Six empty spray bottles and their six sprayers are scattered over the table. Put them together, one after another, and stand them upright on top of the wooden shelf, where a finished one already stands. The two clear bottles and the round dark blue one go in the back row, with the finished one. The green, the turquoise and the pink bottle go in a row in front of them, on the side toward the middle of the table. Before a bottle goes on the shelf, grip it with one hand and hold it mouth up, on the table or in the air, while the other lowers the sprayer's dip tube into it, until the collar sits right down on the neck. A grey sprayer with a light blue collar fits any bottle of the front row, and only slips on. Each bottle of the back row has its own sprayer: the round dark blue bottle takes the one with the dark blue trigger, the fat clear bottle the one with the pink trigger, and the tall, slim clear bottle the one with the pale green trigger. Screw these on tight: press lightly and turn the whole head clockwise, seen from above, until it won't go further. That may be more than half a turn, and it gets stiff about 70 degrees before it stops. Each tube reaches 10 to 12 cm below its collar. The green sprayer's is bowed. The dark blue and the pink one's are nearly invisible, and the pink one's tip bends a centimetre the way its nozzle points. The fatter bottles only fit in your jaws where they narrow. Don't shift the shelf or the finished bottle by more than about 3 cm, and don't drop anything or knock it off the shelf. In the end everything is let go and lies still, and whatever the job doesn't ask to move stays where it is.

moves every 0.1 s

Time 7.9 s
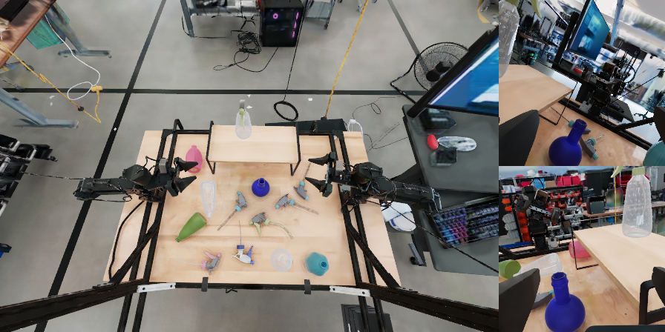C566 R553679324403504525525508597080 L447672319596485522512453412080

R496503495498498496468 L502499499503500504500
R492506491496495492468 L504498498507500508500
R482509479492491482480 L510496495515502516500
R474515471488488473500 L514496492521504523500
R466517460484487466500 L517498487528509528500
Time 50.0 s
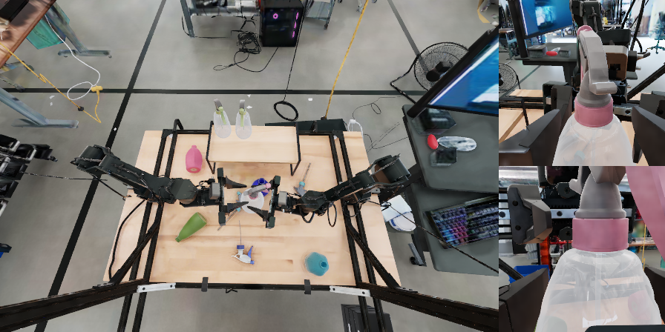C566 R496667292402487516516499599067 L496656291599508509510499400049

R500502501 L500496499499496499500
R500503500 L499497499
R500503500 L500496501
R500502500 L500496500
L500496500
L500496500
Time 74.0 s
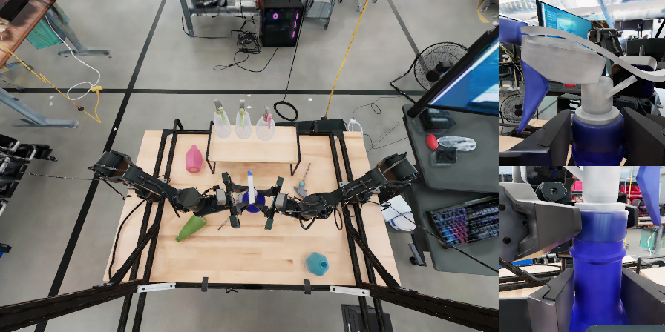C566 R497667292403502524524496597029 L503655292597485519519499402033

R500495498500485502490 L500504499501514501490
R500495498500486501490 L500505500501514501490
R500495498501485501490 L500504499501514501490
R500496498501486502490 L500504498501514501490
R500498498501485502490 L500504499501514501490
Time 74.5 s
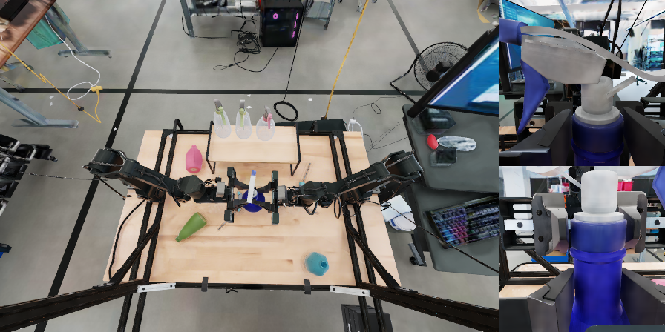C566 R497666292400501500500497600029 L502656291599486495495501400033

R500498498501485501490 L500503499501515501490
R500497498501485501490 L500503499500514501490
R501498498501485501490 L500503499500514501490
R501497498501485501490 L500504499501514501490
R501498498501485501490 L501503500501514501490
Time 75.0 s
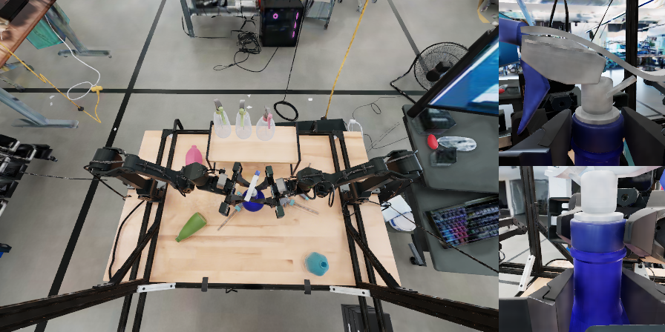C566 R497666291403502475475498597029 L502656291595486471471501404033

R500497497501485502490 L500503498501515501490
R501497498501486502490 L500503499500514501490
R501498498501486501490 L500503499500514501490
R501498498501489501490 L499500499500511501490
R501497498501491501490 L499499499501508501490
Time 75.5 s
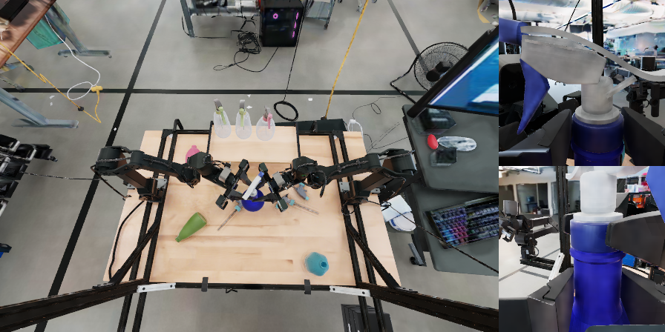C566 R497666291410501456456499590029 L502656290586486451451501413033

R502498498501495501490 L498500501500504501516
R502498499 L496499503500502501516
R501499499501501501490 L492502504500499501514
R500500500501504501490 L489501506500496500500
R499501501500510501490 L488502506499490500500
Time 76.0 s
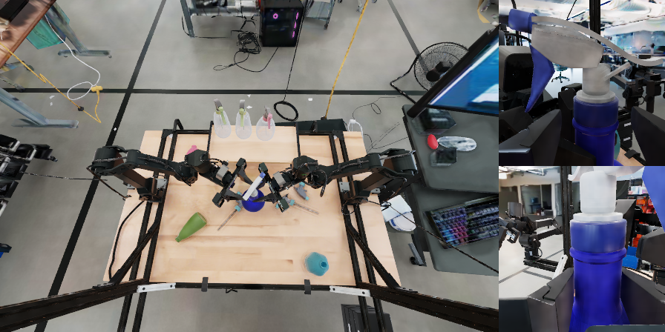C566 R498665291411500454454499589029 L499656292586488450450500414048

R498500502500516501490 L489501504499486499500
R498501502500522501490 L493500502499480500500
R499501502500526500490 L497500500499476500500
R499501504499529500490 L499500499499473500500
R499500505500531500490 L499500499499473500500
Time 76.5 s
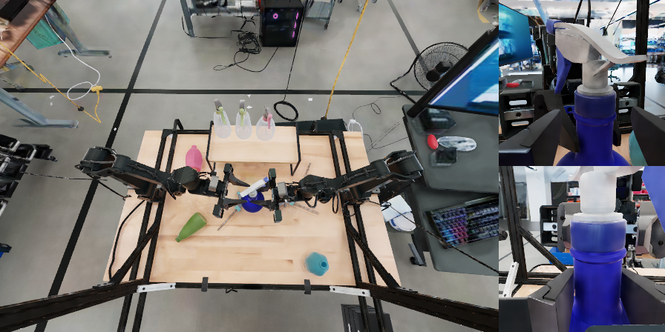C566 R497664291400500496496498600029 L496657291598488486486500401048

R501501504500529500490 L499499499499473500500
R502501504500526500490 L500499498499474500500
R502502502500517500490 L499500498499479501500
R501501501500510500490 L499501499499484501500
R500501500501503499490 L499500499499492500500
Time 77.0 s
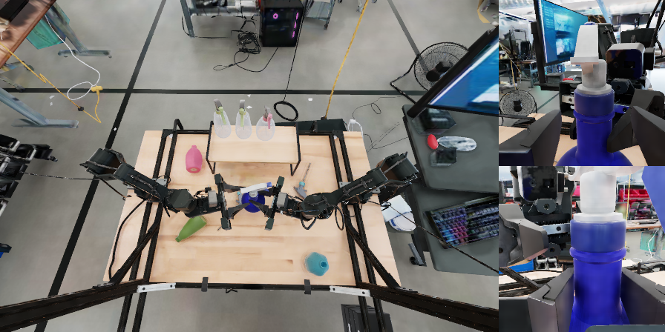C566 R497664292404499527527498596029 L496657290597488521522501402048

L500500501499496500500
hold
hold
hold
hold
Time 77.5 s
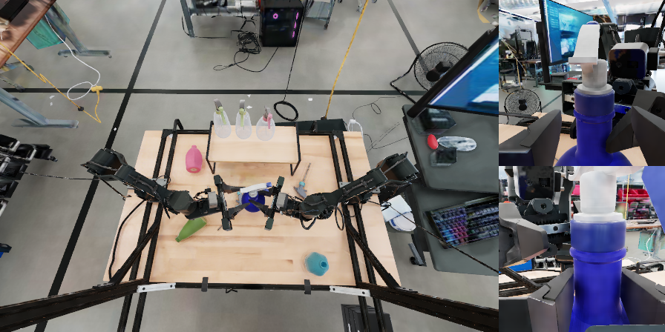C566 R497664292404500528528497596029 L496657290597488523523500403048

hold
hold
R500501500500500501490 L502500500500500502500
R500501501 L504499500499500504500
R500502500499500502490 L507497501498500508500
R499502501 L509497502497500510500
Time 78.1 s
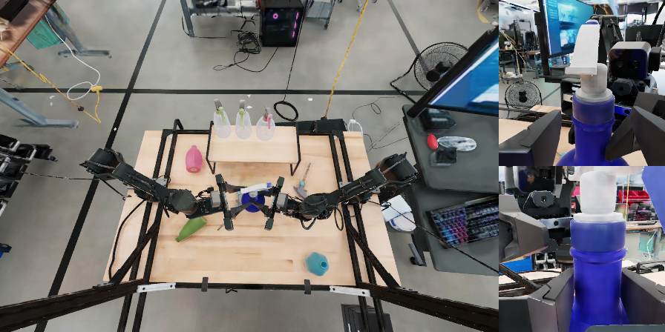C566 R497665292404498528528498596029 L498656290597496523524500403048

R499502500 L510497503497500509500
R499501500499500502490 L510497504498500506500
L509498504499500503500
L508499503
L505500502500500500460
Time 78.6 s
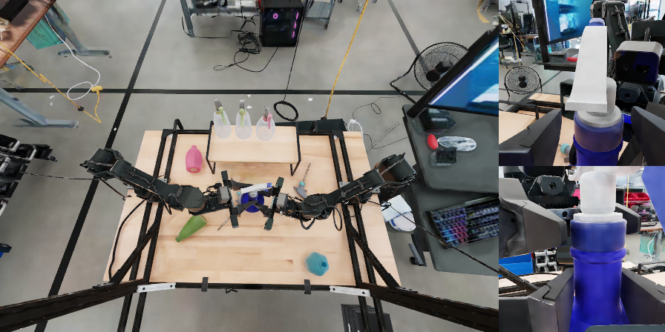C566 R497665292404497527528499596029 L502656292597504524524500403042

L502500500500500500460
L500501500500500500465
L500501500500500500468
R500500500500499500490 L500502501500501500468
R501499500500497500490 L500504500500502500468
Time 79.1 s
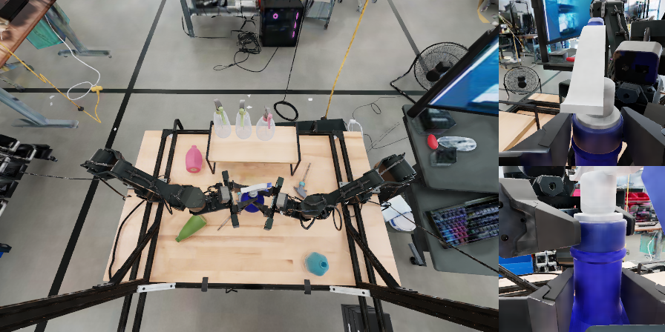C566 R497666292404497527527499596029 L503656292597504523523499403033

R500500499500494500490 L500504500500505500490
R500499499501491500490 L500503500501508500490
R500499499501488500490 L500502499501512500490
R500499499500486501490 L500502499501514500490
R500498498500485501490 L500502498501515501490
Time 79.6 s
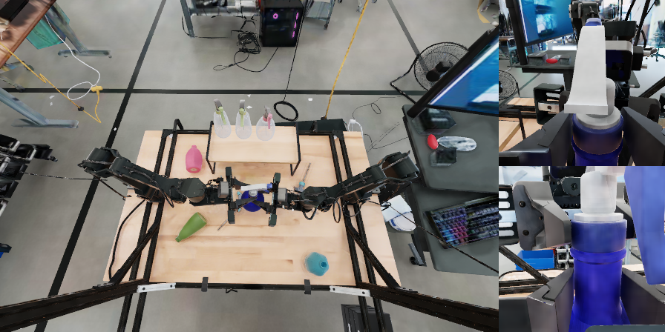C566 R497666293401498510510499599029 L503656292600503506506499400033

R500500500500500500490 L500500500500500500490
R500500500500500500490 L500500500500500500490
hold
hold
hold
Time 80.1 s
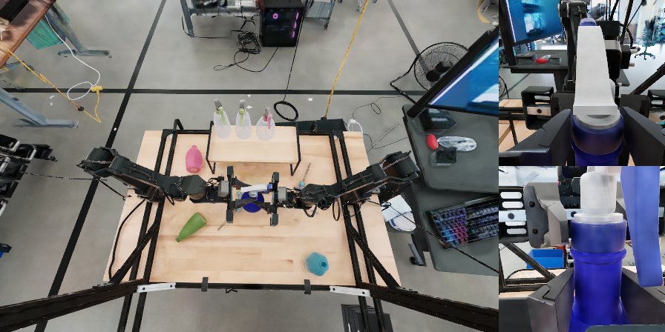C566 R497666292400498506506499600029 L503657291600504502502499400033

hold
hold
R500499500500501500490 L500500500
R500499500500502500490 L500498500500498500490
R500498499500503500490 L500495499500497500490
R500498499500503501490 L500493498
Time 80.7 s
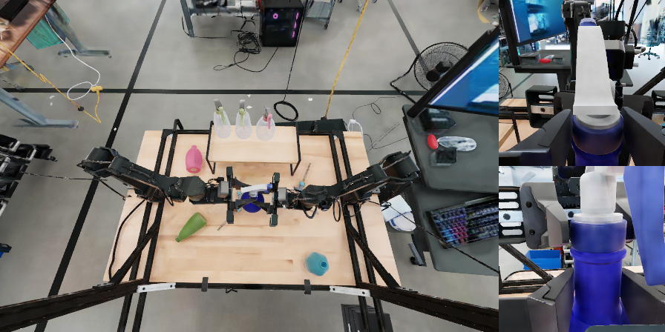C566 R497665292400497508509499600029 L503656291600504505505499400033

R501498499 L500492499
R501500499 L500492499
R500502499500497499490 L500494500501503500490
R499501499500494499490 L500495499501506499490
R500501499501492499490 L500496499500508499490
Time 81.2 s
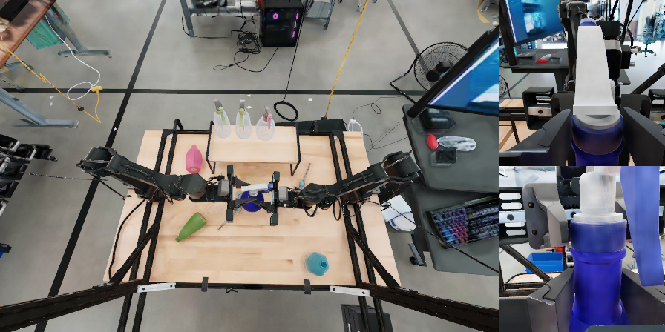C566 R497664292400496505505499600029 L503655291600505501501500400033

R500503498501491499490 L500497498500510499490
R500503498500492499490 L499497498500508499490
R501503497500494499490 L499497498500506499490
R501502498500497500490 L499497498500503499490
R500503498 L499497498
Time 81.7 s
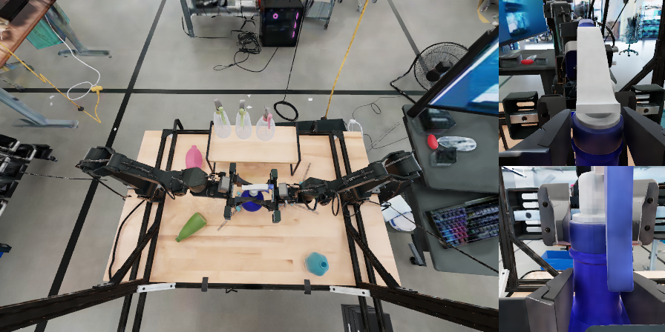C566 R497664292400496496496499600030 L503655291600505492492500400033

R500503498 L499497498
R500503498 L499497499
R500502499 L499497499
R500503499 L499496499
R500502499 L500497500
R501502499 L500497499
R500502499 L500497499
R500503499
R501502499 L500498499
R500503499 L499497500
R500502499
R500503499
R500503499 L500500499500501500490
R500502499501498499490 L500500499500502500490
R500500500500500500490 L500500500500500500490
hold
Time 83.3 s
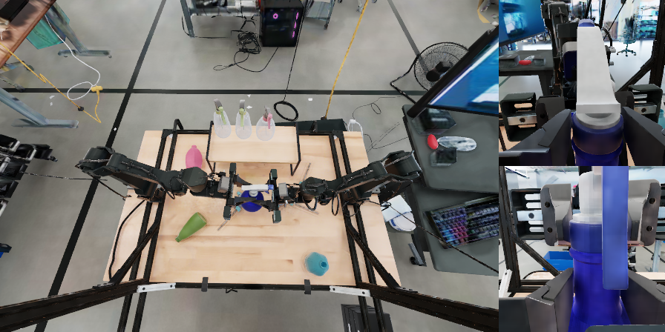C566 R497664292400496495495499600030 L503655291599505491491500400033

hold
hold
hold
L500499501500501500514
R500499500 L500500501500500500514
L499499500500500500513
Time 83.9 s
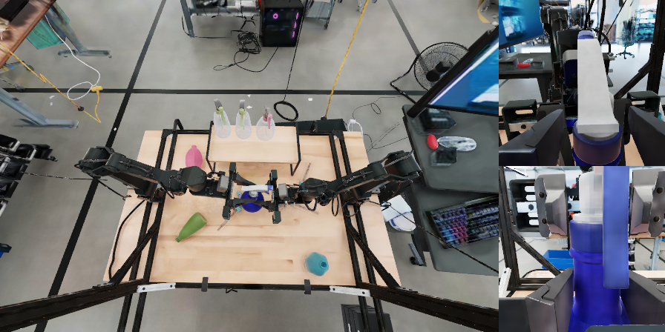C566 R497665291400497496496499600030 L502653291599503490490500400045

L498502500
L491503502
R500498501 L484503502
R502499503 L474502505499500502500
R503498507 L467504507499500503500
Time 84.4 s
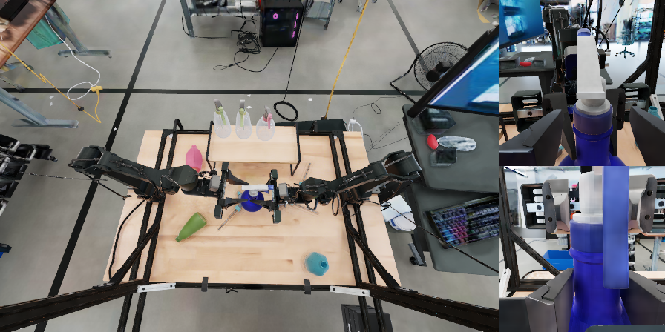C566 R497664292400496496496499600030 L494653292599505490490500400046

R510497520500504501490 L459509517497499507534
R515495532500508502490 L456513524494498510534
R523494547500511503490 L452518532490495514523
R528493555500513503490 L450521536488493517505
R531496560500516503490 L450523540485490518500
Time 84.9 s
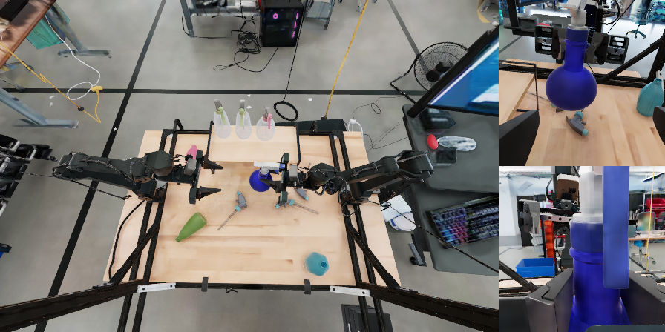C566 R507661313401492512512500599030 L471659306597524497501483401079

R531499559500517502490 L452524542484487518500
R531503560500517501490 L454526543482482520500
R531504560500518500490 L455528544481478522500
R531507559500519499490 L458531544479474524500
R531510558500519499490 L461533545477471524500
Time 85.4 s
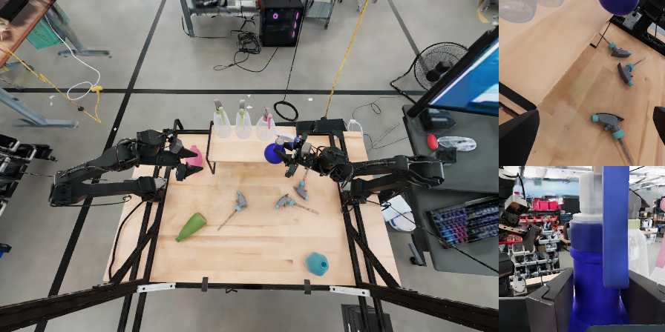C566 R522663343410491542542501591030 L448671328580557518546461420079

R530513556499518498490 L466535543475471525500
R529514554498518497490 L468538542473470525500
R522512541498514497490 L471539540471471525500
R516510529499510497490 L473540539470472524500
R508506515499505498490 L475541539468474522500
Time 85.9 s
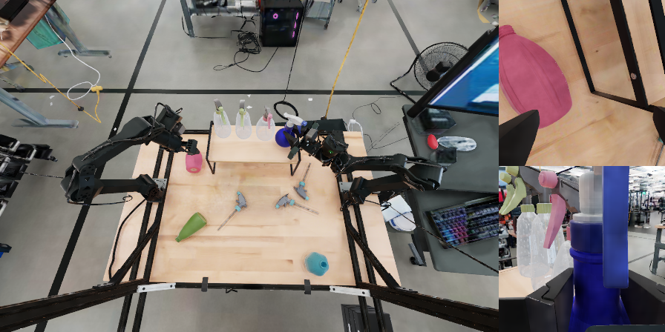C566 R533669365422496563563500578030 L433690350538592510590465476079

R503502506 L476542539468475520500
L479538532472479515500
L482533526477483512500
L488521515485489507500
L494512508491494504500
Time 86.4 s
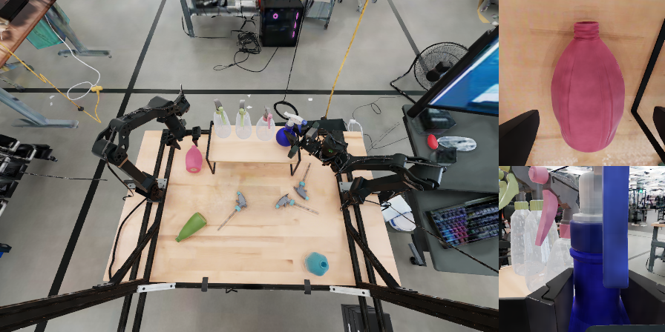C566 R533669365423497564564500577030 L424706363520596481597483515079

L498505502496498501500
L499502500
hold
hold
hold
R500502503 L501504499
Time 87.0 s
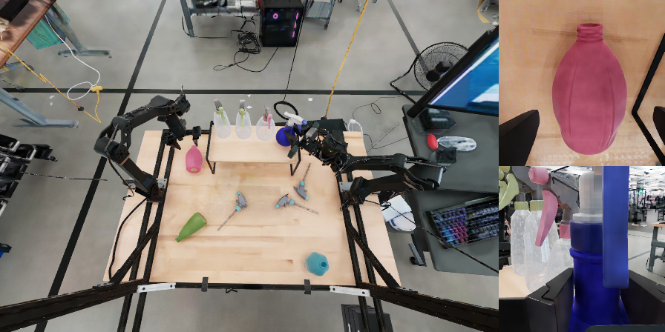C566 R533669366423497564564500577030 L424707364519596479597484517079

R501501506 L501508500
R501502513 L503517500
R500502517 L504524501501500500500
R500504521 L505530500
R501504522 L504531500
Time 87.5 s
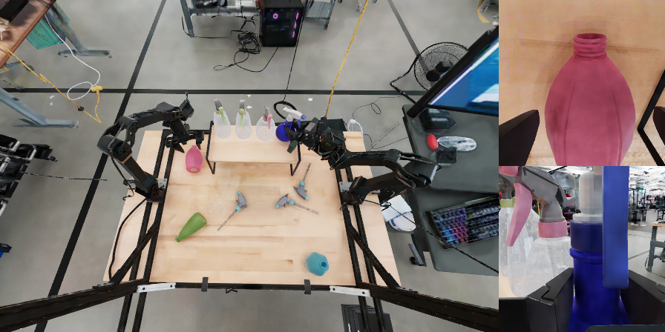C566 R534670373423497564564500577030 L426717364520596480597483516079

R501506518499500500490 L503527500
R501507512 L503522500
R500507505 L502514500
R500507502 L500509499
R499506500 L500504499499500500460
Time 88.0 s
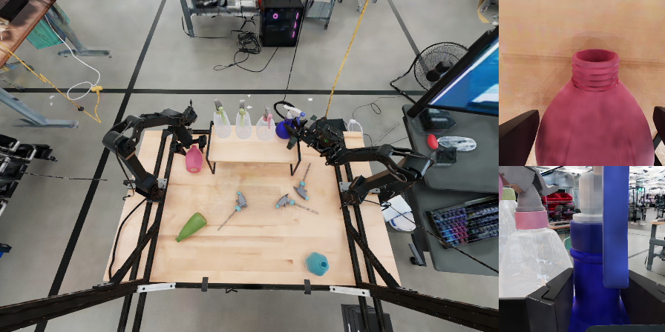C566 R534673378423497564564501577030 L427725364519596480597484516076

R500504500 L500502499499500500460
R500503500 L500500500500500500460
R500502500 L500500500500500500460
R500501500500500499514 L500501500500500500460
R500501500500500499514
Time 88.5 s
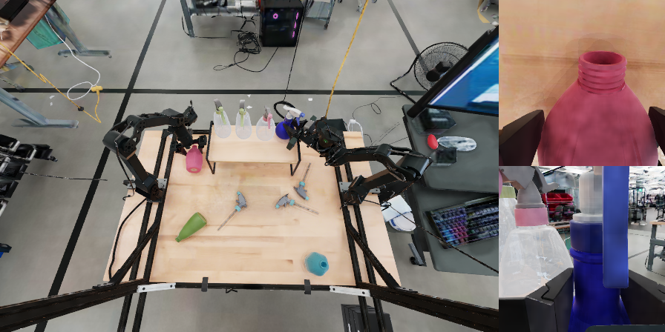C566 R534674378423497564564501577035 L427725364519596479597484516072

R504501496500500500512 L500500500
R508499493
R515498486 L499494500
R521498481 L498488500
R523499475 L498478500
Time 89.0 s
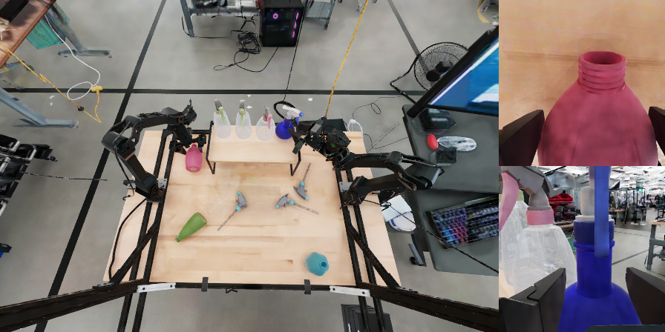C566 R541673371423497563564501577042 L426722364520596480597484516072

R522498471499498500500 L496470500
R513496462499493501505 L496470500
R504494454499488502505 L496475499
R494494443497482503500 L498485499
R490494437496479502500 L499492501
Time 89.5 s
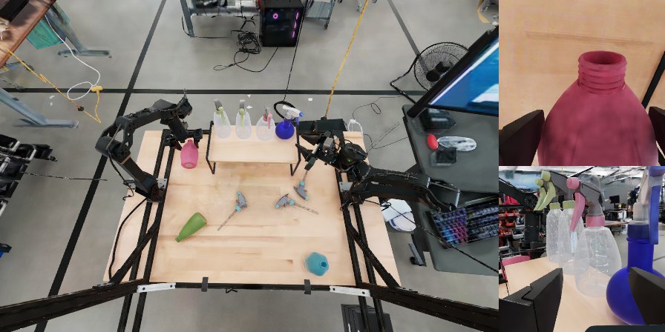C566 R544670349412495548548505588046 L425711363520596479597484516072

R490502435492477498500 L500497501
R492508436489477494500
R497522442484479484500
R500532446483481476500
R504541458483487466500
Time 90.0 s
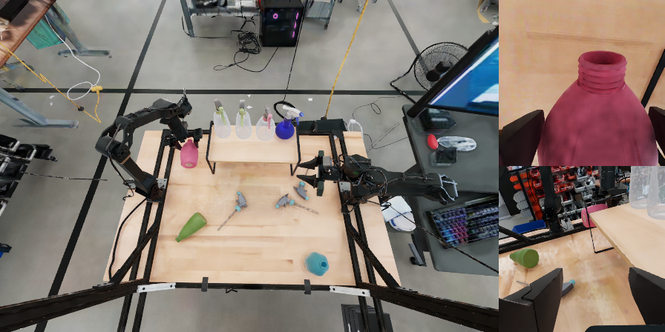C566 R543678319404525512517520596046 L425710364520596479597484516072

R507544466484491461500
R507543477487496457500
R507545481490499454500
R505541485493501453500
R504541486495501452500
